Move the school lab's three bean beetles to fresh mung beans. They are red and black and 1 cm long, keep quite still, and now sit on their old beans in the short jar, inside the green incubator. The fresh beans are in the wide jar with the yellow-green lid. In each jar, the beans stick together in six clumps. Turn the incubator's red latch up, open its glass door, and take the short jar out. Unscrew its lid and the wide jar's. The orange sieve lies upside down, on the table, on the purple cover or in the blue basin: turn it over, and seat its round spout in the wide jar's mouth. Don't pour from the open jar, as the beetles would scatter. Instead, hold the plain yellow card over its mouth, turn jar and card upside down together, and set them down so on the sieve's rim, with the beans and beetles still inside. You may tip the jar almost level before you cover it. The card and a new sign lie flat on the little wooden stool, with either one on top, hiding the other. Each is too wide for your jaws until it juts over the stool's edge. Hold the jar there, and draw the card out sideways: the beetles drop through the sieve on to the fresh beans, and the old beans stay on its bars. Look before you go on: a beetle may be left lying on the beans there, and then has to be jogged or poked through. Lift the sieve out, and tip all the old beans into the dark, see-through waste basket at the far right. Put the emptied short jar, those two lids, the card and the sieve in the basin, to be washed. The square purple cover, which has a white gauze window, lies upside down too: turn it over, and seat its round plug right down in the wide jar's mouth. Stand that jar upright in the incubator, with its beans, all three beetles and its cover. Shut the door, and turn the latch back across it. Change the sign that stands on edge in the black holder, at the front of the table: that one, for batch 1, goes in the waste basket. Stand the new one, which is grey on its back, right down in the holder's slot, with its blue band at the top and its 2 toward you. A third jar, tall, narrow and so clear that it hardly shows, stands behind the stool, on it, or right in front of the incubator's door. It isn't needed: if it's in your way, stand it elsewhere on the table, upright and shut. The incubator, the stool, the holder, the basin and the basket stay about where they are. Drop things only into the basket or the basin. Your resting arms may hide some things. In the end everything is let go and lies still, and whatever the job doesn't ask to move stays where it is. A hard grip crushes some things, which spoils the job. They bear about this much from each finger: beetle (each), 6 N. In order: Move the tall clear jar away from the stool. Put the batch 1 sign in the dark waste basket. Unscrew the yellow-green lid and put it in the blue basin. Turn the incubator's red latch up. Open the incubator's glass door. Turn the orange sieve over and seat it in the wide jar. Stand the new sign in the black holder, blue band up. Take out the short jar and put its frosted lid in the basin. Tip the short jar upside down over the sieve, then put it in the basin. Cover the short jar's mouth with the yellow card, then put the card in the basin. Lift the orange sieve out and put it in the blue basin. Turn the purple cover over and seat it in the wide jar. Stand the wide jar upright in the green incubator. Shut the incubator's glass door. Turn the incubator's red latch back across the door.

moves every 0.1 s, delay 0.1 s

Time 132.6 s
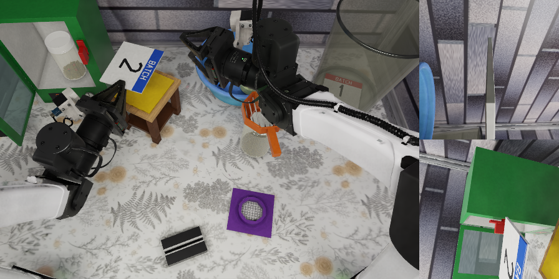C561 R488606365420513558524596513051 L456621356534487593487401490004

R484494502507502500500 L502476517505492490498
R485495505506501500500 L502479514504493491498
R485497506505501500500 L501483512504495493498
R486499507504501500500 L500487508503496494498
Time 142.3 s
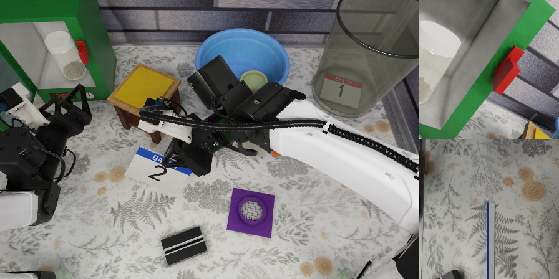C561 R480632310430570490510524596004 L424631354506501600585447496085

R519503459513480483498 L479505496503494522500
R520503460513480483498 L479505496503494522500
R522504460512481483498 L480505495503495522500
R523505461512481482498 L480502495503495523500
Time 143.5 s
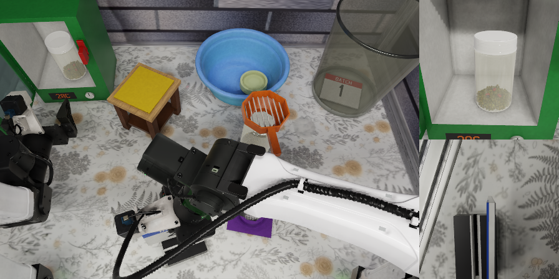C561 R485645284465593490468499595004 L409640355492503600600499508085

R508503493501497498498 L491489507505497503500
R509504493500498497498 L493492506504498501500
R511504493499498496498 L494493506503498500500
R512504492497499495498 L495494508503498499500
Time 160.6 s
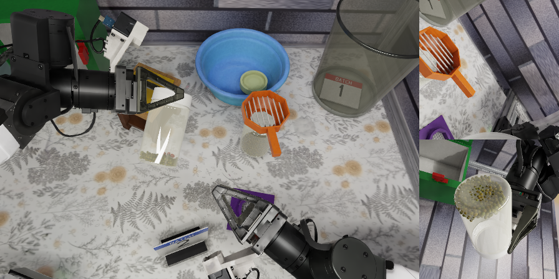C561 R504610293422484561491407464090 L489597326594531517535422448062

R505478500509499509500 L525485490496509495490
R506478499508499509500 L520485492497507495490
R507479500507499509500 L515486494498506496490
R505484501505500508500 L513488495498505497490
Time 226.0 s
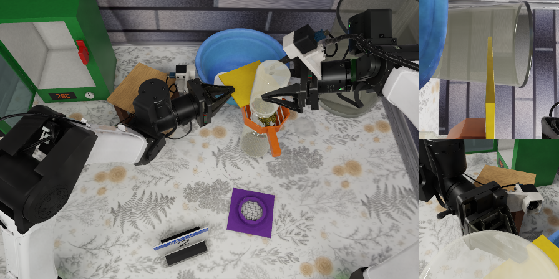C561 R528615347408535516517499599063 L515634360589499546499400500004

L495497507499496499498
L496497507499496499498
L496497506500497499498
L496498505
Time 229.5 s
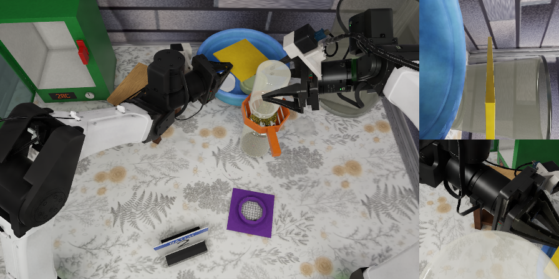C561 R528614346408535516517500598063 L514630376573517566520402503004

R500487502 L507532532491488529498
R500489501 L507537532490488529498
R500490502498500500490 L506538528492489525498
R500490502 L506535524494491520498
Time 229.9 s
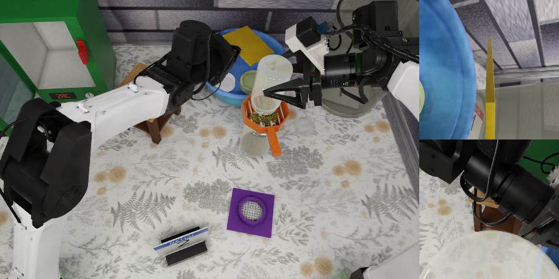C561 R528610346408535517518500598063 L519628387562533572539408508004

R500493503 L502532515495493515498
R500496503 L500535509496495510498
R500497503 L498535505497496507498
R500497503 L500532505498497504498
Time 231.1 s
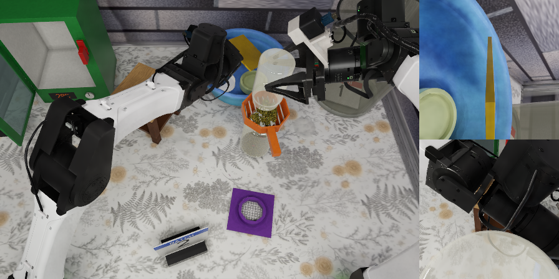C561 R528607346408535517517500598063 L520638391553542573550415512004

R500496503 L500518504
R500497503 L499518504
R499496503 L499518504499497501498
R499496503 L499518504499497501498
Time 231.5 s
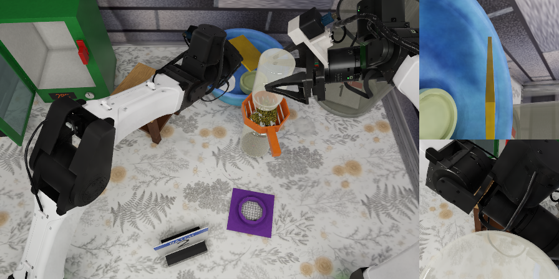C561 R528606346408535517517499598063 L520639391553542574550414512004

R500497503 L499517503
R500500503 L500513502
R500503502 L500506500
R500504501
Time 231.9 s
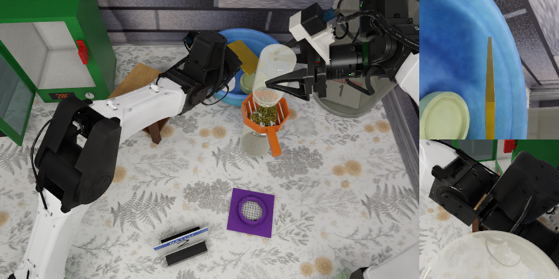C561 R528604347408535517517497598063 L520644392551543574551415514004

R500504501 L502496499
R500504501 L502496499
R500503502 L501497499
R500502501 L500497500
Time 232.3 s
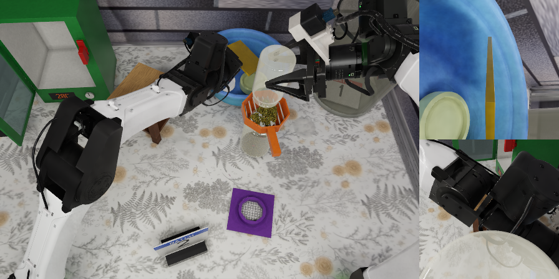C561 R528605347408535517517498598063 L520644392551543575551415514004

L500497500
L500497500
L499497500
L499497500
L500497500
L500497500
L500497500
L500497500
L500497500
L500497500
L500497500
R504501502503500498490 L500498500500501500533
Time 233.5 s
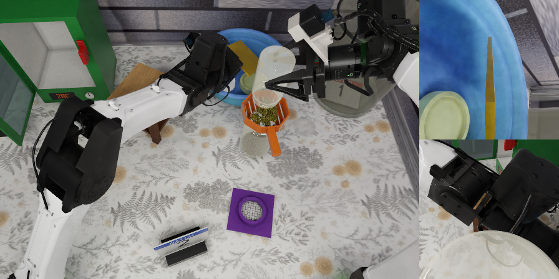C561 R528606347408535517517499598063 L520644392551543575551415514004

R508502505506501496490 L500498500500501500533
R514501509510501494490 L500497500500501500523
R520502513513502493490 L500497499
R523501515515502493490 L500482497501502501500
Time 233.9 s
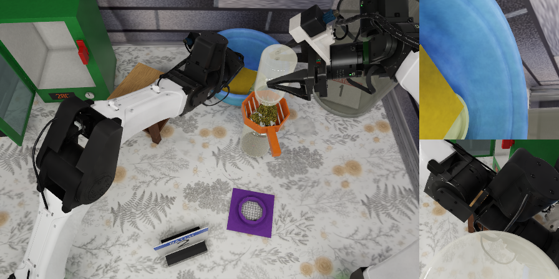C561 R529606347409537518517494598063 L520644392551543575551415514035

R523503515515502493490 L501467495503503501500
R518504513512501494490 L501460495504503502500
R520503516514501493490 L503452491507507505500
R522501518517502493490 L504452486508511509500
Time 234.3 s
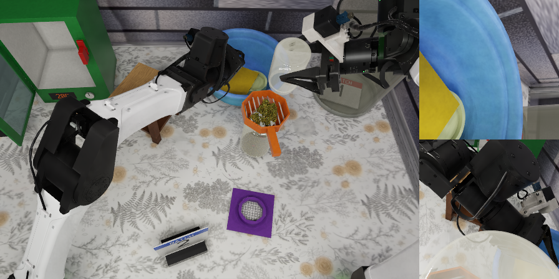C561 R536605352412539526518476595063 L520639391552543574552416513035

R525500520518502492490 L506460481509514514500
R526500520519502492490 L508468477510516517500
R526500520519502491490 L509473474510517519500
R526501521519503491490 L509476473510518520500
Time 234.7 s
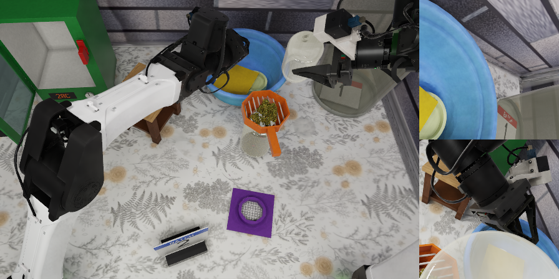C561 R543604356415540534518460590063 L522627388555542572562421498035

R524505523518504490490 L508474474510518520500
R522508525517506490490 L506471475511518520500
R511513527514507488490 L505470474511518520500
R502517529512509488490 L505470472511518519500
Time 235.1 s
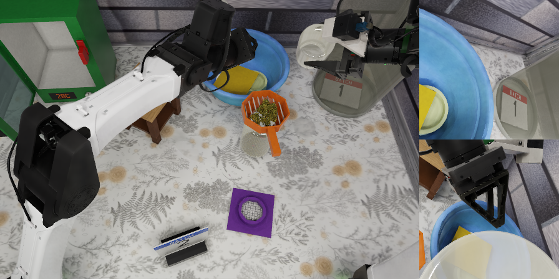C561 R549604362420540544516444581063 L524621382559546566573435480035

R495521532511511486490 L501479467510520519500
R491526534509512486490 L497489462508521519500
R490528533506512486490 L489495458507522518500
R492528533505513486490 L483501455505522517500
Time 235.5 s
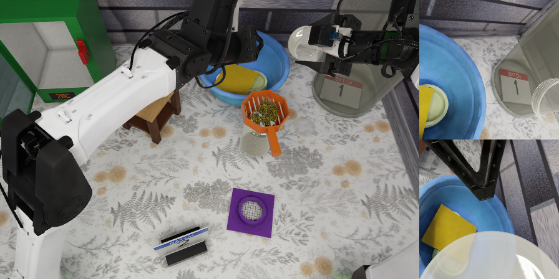C561 R547611369429546554513434574063 L525613374563549560577450460035

R488530530499511485490 L480505453504523517500
R483531526494509485490 L479505454504523516500
R478530524490508484490 L479505453504524516500
R476527521489507484490 L478505454503524516500
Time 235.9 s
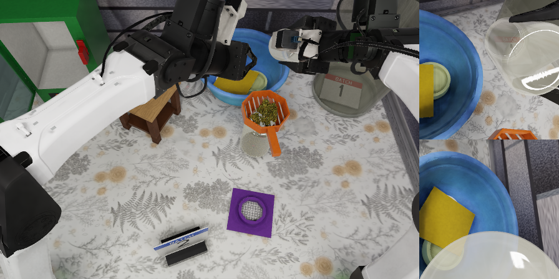C561 R540619377440556557507433574063 L520612360567556549573464442035

R476529518487507484490 L477505454503524516500
R477533516485507484490 L477507453503524516500
R477534516486506485490 L480506460504523516500
R477534516487506485490 L483504468505523516500
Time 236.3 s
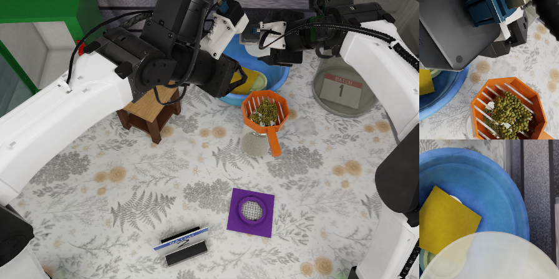C561 R529624384450569552499439579063 L515610348568562538562478425035

R488527509490505489490 L489505480503517512500
R492527508493505492490 L493507490503517512500
R496527506495504495490 L495512497502516512500
R496522509498504497490 L497516500500514511500
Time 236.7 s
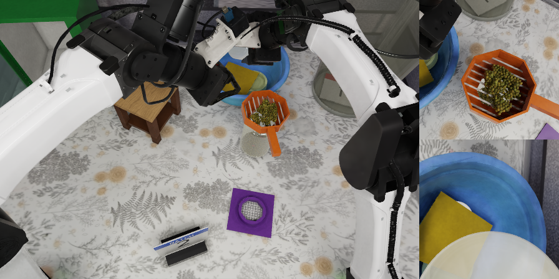C561 R522631388458578547493446584063 L512608342567567531550490414035

R497520509501503499490 L498522502500514512500
R498516507504503501490 L498522502500515513500
R498517505503502501490 L499518503500512510500
R498511504503502501490 L499515501499509508500
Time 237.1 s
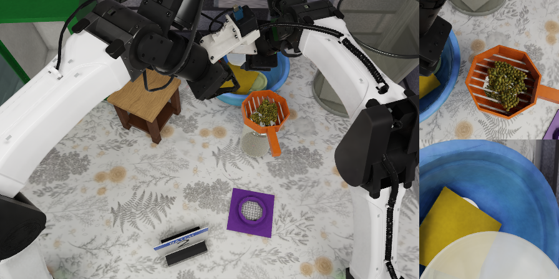C561 R522640389461580545493449586063 L512608344565571527539499408035

R498495506505502502490 L498518499497505506500
R498494506505501502490 L500517499496504505500
R499498503502501501490 L501518501496502504500
R499501501 L502517502496502504500
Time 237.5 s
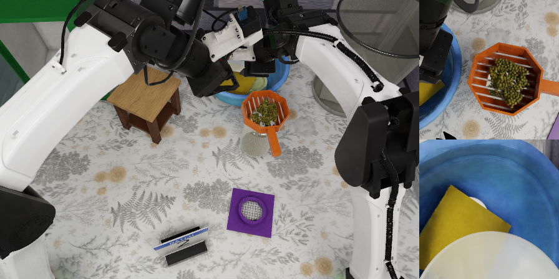C561 R522643389461580546494448585063 L512608345564573526534503406035

R500503501501501501490 L502517502496502503500
R500504501 L502516502496501503500
R500503501 L501516501496501503500
L501516500496501503500
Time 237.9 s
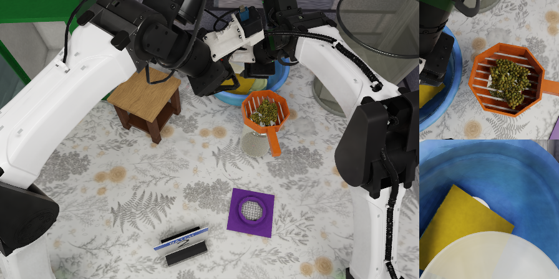C561 R522644389461580545493449586063 L512608345564573526533504406035

R499499502 L501516500496501503500
R499498502 L501516500496501503500
R499498502 L501514500496500502500
R500497501 L501509500497500502500
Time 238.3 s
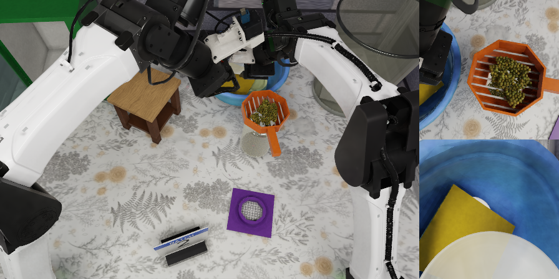C561 R522645389461580545494449586063 L513611345562574524533503406035

R499495501 L500503499
R500495501
R500493500
R500494500
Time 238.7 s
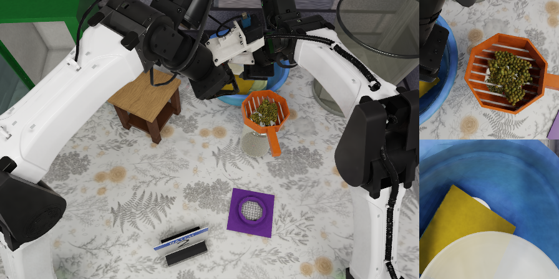C561 R522646389461580546494448585063 L513612345561576523533502406035

R500495499
R500496499
R500498499
hold
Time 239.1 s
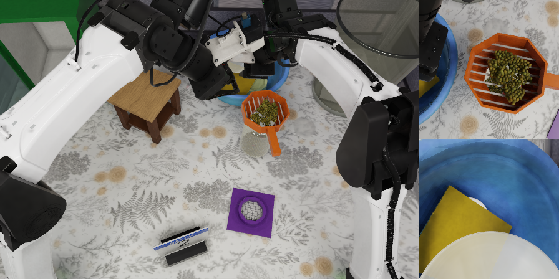C561 R522644389461579547495447585063 L513612345561576523533502406035

hold
hold
hold
R500501500499500499523
R500501500499500499523
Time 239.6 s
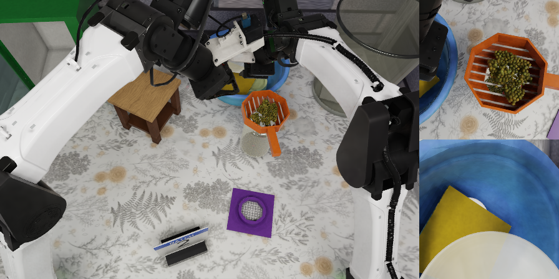C561 R522644389461579547495447585065 L513612345561576523533502406035

R500501500499500499519
hold
hold
hold
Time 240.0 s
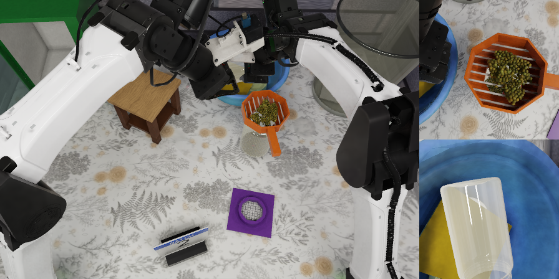C561 R522644389461579547495448585085 L513612345561576523533502406035

R500503500
R500504500
R504497501500500500500
R508488502502501501500
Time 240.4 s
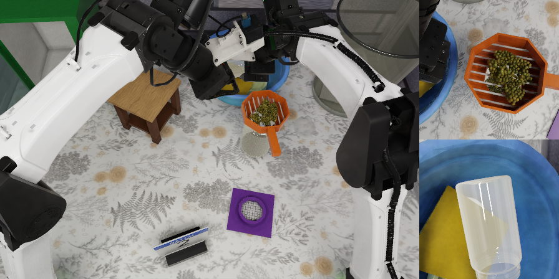C561 R522642389461579547495447585085 L513612345561576523533502406035

R523477505507502503500
R536466506511503505500
R546460508515504507500
R548454511519503508500
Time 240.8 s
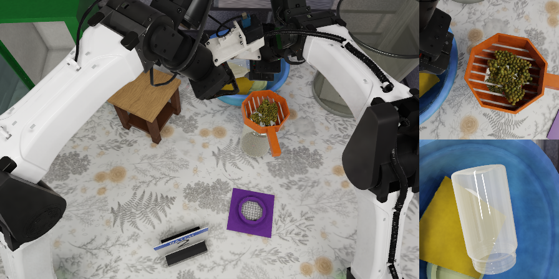C561 R528640389462578550498445584085 L513612345561576523533502406035

R541456513520502508500
R524468510516499506500
R522472502517499506500
R525474493518500507500
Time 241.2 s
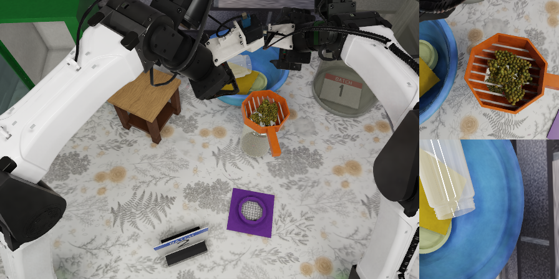C561 R542630392461568562506434575085 L513612345561576523533502406035

R524475490516501506500
R521469485519502506500
R514470478520502506500
R509479467517502506500
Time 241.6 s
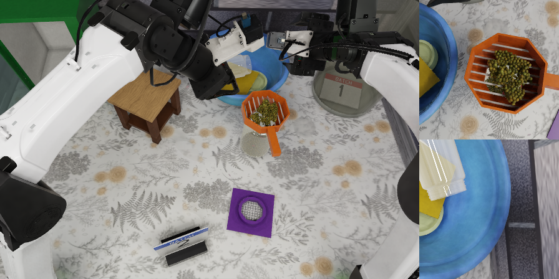C561 R549628387460560570510427568085 L513612345561576523533502406035

R509480465517503506500
R510479466518504506500
R511481464518505505500
R509482476515504504500
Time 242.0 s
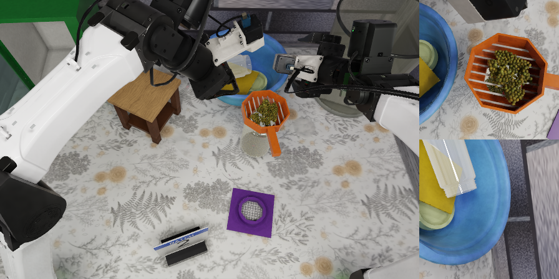C561 R551627375460552576514422561085 L513612345561576523533502406035

R510482476515505504500
R512484473514506504500
R513491463513507504500
R512489473512506504500
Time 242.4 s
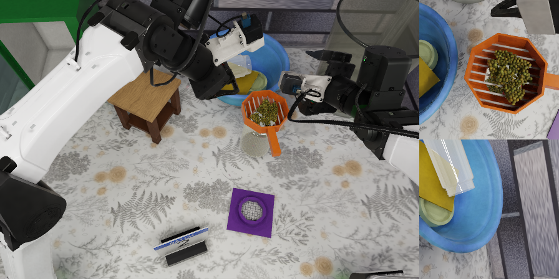C561 R552625362461542582518416552085 L513612345561576523533502406035

R512487474513506504500
R512489471513506504500
R513493462513507504500
R511491471511506503500
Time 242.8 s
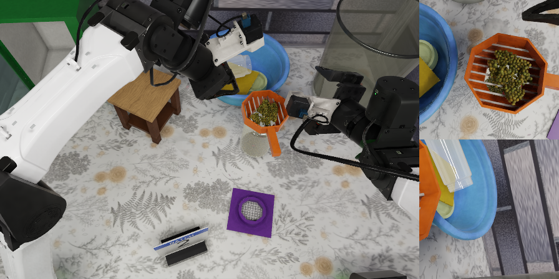C561 R554624351464534587523413543085 L513612345561576523533502406035

R510491472512509502500
R509495470513511501500
R509500474510510500500
R505501480509513497500
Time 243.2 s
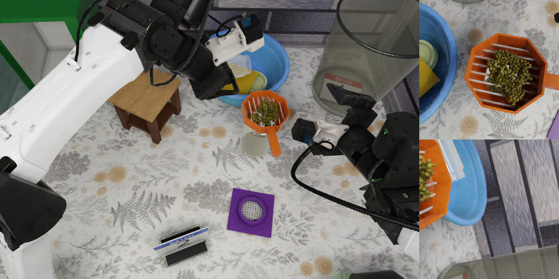C561 R556623340469525592525409533085 L513612345561576523533502406035

R504501488509518494500
R502509487508523491500
R507511487509527489500
R513507490510531488500
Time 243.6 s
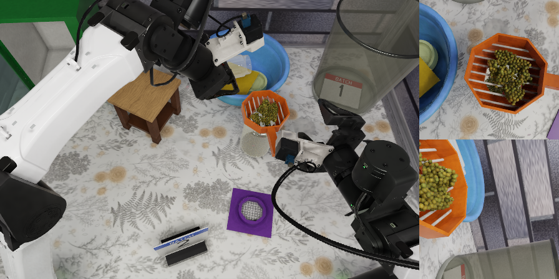C561 R551625334478522595521406526085 L513612345561576523533502406035

R517504491512533488500
R518503490512534488500
R518501488513534489500
R518500486513532490500
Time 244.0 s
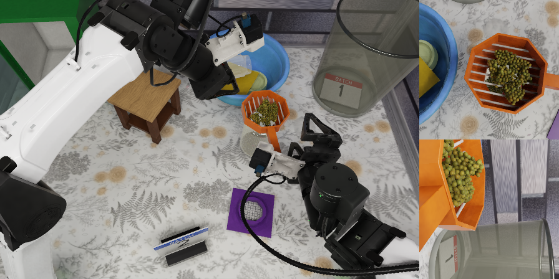C561 R548631331502518598509402518085 L513612345561576523533502406035

R517499486514531492500
R516501488512524496500
R514502491511517499500
R514499492510511503500
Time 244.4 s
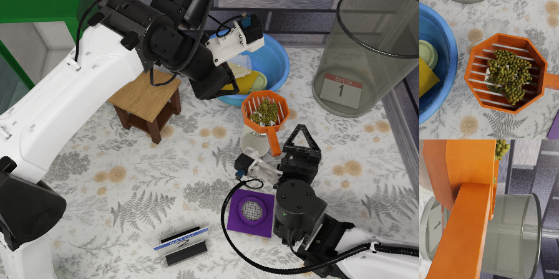C561 R548635328524508597496401510085 L513612345561576523533502406035

R510499494508507504500
R507499495506505504500
R506501496505503504500
R505504496504502503500
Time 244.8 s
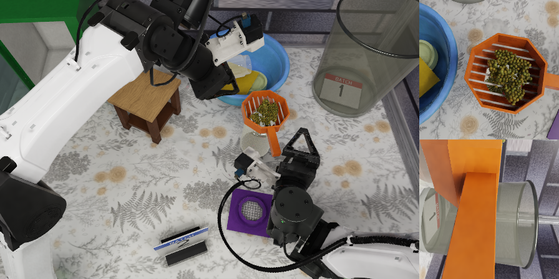C561 R549636328529503596497400504085 L513612345561576523533502406035

R504507497503500502500
R504506497502500502500
R505504497502500502500
R505501497502500502500
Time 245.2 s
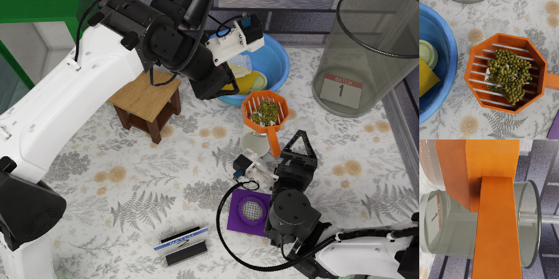C561 R548638328530502596497400503085 L513612345561576523533502406035

R505501497
R505502497
R505502497
R505503497
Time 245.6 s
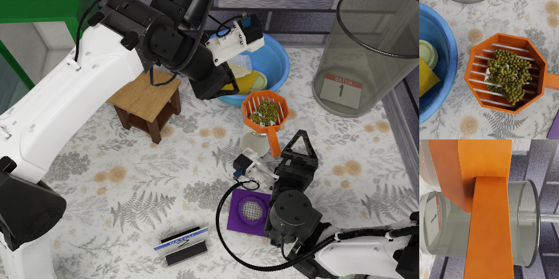C561 R548638328529502596499400502085 L513612345561576523533502406035

R504502497
R502501499
hold
hold
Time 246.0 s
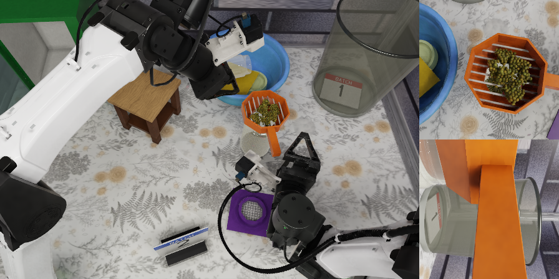C561 R549638327529501596499400502085 L513612345561576523533502406035

hold
hold
R496500501499498499460
R491500503499496499460
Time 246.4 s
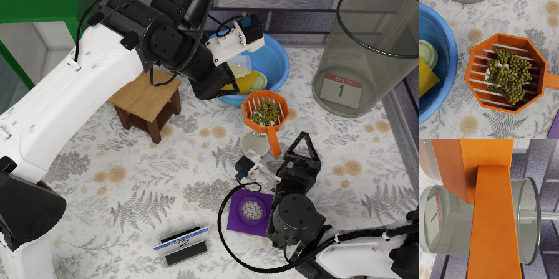C561 R549638327529501596499400501076 L513612345561576523533502406035

R484499505499492499474
R478497507499490499495
R475497507500488499500
R473496507500487499500
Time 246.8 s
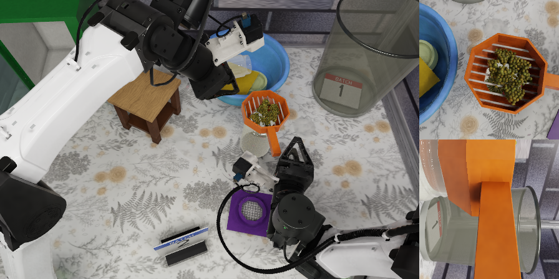C561 R547638328524501597499400502042 L513612345561576523533502406035

R479497505500490499500
R480495504501490500500
R481495504501491501500
R482495504501491501500
